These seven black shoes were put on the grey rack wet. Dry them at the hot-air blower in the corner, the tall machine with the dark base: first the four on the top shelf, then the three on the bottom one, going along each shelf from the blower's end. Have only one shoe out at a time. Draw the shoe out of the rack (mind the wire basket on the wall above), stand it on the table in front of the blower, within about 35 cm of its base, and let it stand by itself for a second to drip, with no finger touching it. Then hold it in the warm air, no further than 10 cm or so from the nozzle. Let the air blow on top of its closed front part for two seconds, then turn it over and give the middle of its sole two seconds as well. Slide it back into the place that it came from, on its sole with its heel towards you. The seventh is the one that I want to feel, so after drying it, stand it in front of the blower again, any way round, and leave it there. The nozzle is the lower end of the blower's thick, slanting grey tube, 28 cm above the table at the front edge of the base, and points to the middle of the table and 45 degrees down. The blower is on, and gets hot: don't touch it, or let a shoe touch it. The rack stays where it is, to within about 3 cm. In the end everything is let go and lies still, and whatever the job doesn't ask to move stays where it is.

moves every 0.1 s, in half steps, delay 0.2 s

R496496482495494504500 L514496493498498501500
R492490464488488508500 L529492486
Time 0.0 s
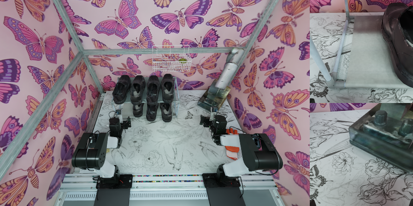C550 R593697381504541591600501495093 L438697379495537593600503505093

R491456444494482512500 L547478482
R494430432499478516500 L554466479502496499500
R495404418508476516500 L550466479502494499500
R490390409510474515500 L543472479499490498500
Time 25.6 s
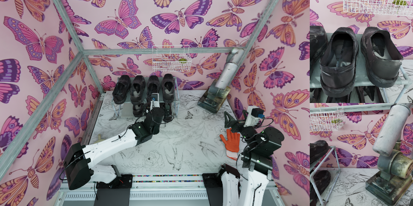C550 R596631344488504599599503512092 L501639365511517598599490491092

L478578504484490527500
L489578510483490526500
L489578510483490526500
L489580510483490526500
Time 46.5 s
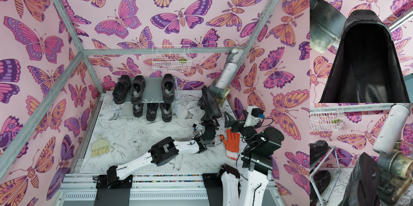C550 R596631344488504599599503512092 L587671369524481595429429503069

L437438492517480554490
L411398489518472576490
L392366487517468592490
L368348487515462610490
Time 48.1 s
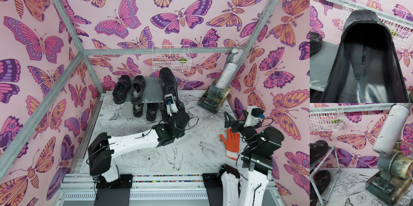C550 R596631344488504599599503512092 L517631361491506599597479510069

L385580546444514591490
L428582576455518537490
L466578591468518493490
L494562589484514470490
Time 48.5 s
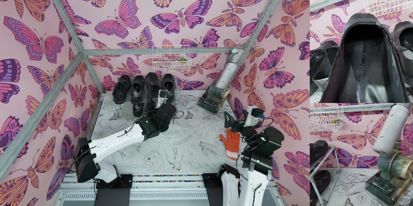C550 R596631344488504599599503512092 L496635368484521596594532509069

L508550587495508461490
L513540583502502457490
L509528580507498455490
L500510584512496455490
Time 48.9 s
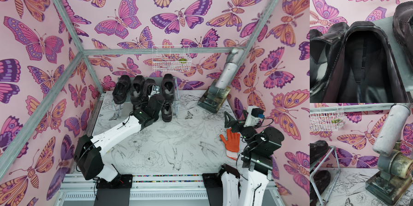C550 R596631344488504599599503512092 L492646381493534594597525499069

L496504588512494455490
L495512569511494466490
L497518546508492479490
L500528518504494489490
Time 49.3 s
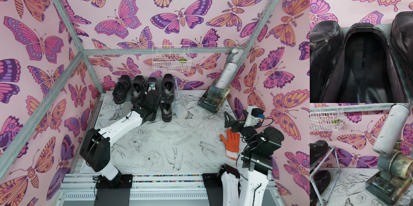C550 R596631344488504599599503512092 L492650393499534594600506499069

L496540506498494496490
L492568497487496506490
L489594492477496513490
L490606487472498516525
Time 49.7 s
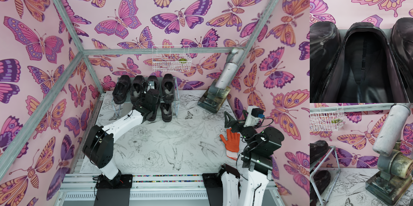C550 R596631344488504599599503512092 L492651397500532595600500500069

L488618484467498518525
L485616469467496518523
L482604453471494518500
L484588428476492514500
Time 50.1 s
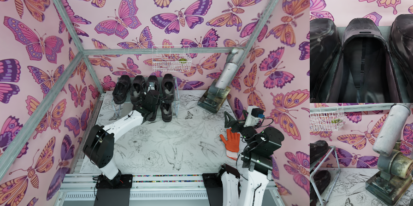C550 R596631344488504599599503512092 L493654396501533594600501499092

L483566408481492511500
L471524388493496503500
L452498381500498500500
L406476390509496500500
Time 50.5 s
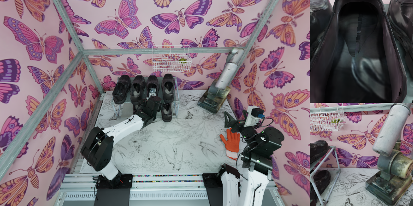C550 R596631344488504599599503512092 L494661388503539592600503496092

L373462405516494501500
L366472433516492506500
L376484457513490509500
L410510474505492511500
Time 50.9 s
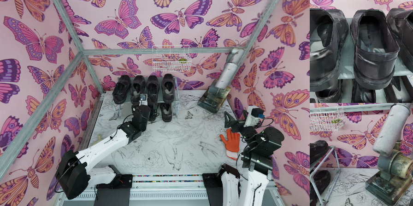C550 R596631344488504599599503512092 L482649370507527596600495494092

L435534480497494512500
L466550489489496514500
L482556495485498514500
L494560501484498512500
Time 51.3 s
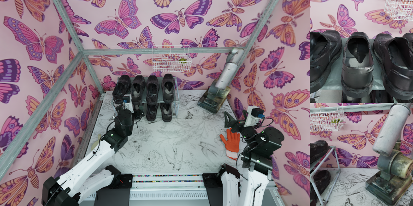C550 R596631344488504599599503512092 L466639365502514599600494498092

L494562501482498513500
L492562502483496510500
L491562500483496510500
L491556500483496510500
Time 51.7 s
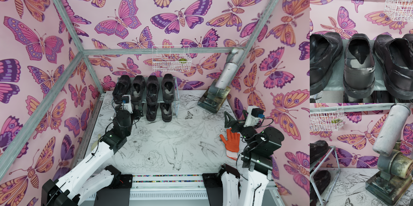C550 R596631344488504599599503512092 L466639365503513599600495497092

L494540501486496509500
L496522502491498504500
L496512500
L496504500
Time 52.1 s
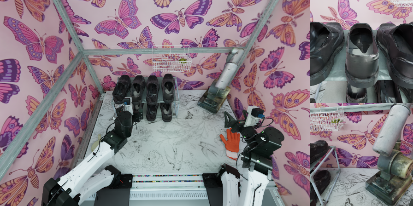C550 R596631344488504599599503512092 L466646365502519598600499498092

hold
hold
hold
L504506518497502499500
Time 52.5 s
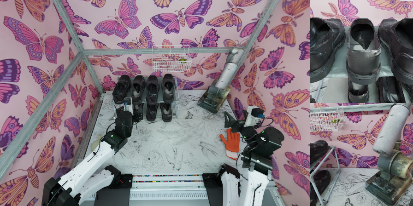C550 R596631344488504599599503512092 L465647365501521598600500499092

L508514536493504499500
L509526565486504498500
L513520584487506495500
L517504596492506493500
L519496601496508491500
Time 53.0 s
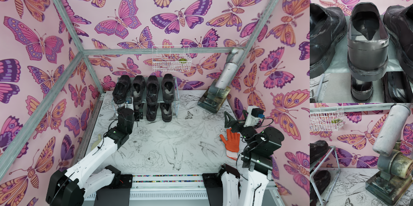C550 R596631344488504599599503512092 L464654371499530595600503500092

L521484596500508491500
L521476590505506491500
L519468573509506491500
L518466562510506493500
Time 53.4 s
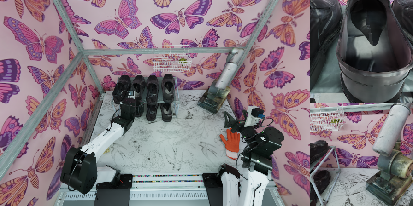C550 R596631344488504599599503512092 L464660386499539592600503500092

L514468549511504495500
L513468542511504495500
L511470528509504496500
L509470520509504496500
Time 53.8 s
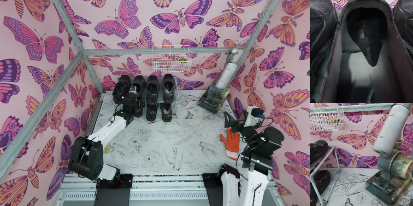C550 R596631344488504599599503512092 L465660394500539592600501500092

L510470515509504496500
L510470513509504496500
L510470513510502498500
L509470514510502498500
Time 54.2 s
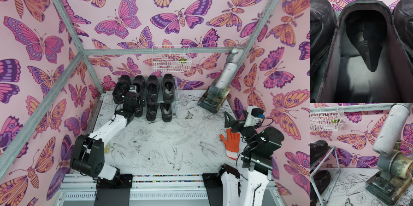C550 R596631344488504599599503512092 L465660395500539592600501500092

L508474512508502498500
L506484508505502497500
L506496504
L504502500
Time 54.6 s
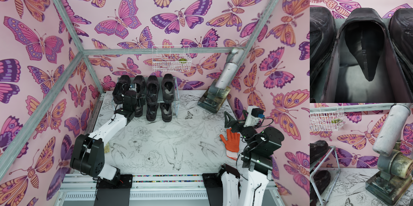C550 R596631344488504599599503512092 L466657397501536593600499499092

hold
hold
hold
L502502499500500500460
L500504500500500500460
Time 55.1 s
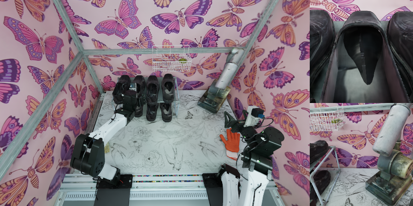C550 R596631344488504599599503512092 L466656397502535594600499499092

L500504500500500500460
L500504500500500500460
L497440499515496499460
L493376499531492496460
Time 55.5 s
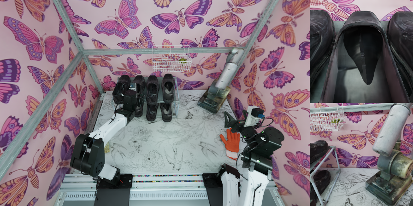C550 R596631344488504599599503512092 L466656397502535594600499499070

L492376477529490506490
L492378455527488514490
L491380435525488519490
L489382426524486522490
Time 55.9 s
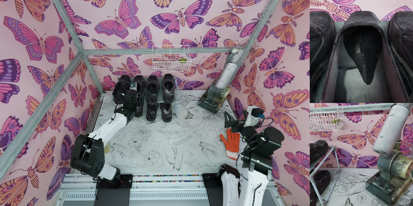C550 R596631344488504599599503512092 L467655396500536593600502499070

L480392425519484526490
L473408424516482530490
L464412415514478540490
L459406404516474548490
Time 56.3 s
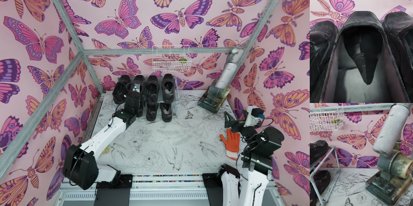C550 R596631344488504599599503512092 L469647386496535594599516498070

L466376392529470548490
L474354384542468546490
L511346393552482517490
L545352403557496490490
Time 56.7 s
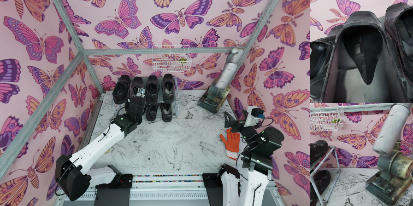C550 R596631344488504599599503512092 L472640372486530594591541500070

L577382430551516467490
L599412448543532455490
L609438464533542453490
L620456472525548455490
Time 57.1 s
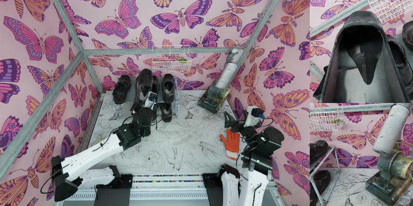C550 R596631344488504599599503512092 L486625358496509599589545499070

L629470478520552457490
L637478477516556459490
L638490479512558461490
L638498479508558461490
